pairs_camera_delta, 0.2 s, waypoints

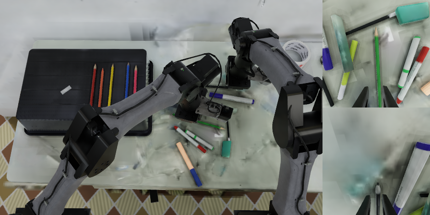R 229 -77 939, -1 34 94, -7 94 -34, 19. L 107 21 873, 30 39 87, -35 90 -28, 22. Camera 877, -1 -37 -93

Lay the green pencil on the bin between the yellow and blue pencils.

R: position x=+17 y=-15 z=-75 rotation rx=+6.4 ry=-4.5 rz=-14.7 | L: position x=-2 y=+0 z=+1 rotation rx=-0.4 ry=-0.7 rz=+0.1 grip=+1
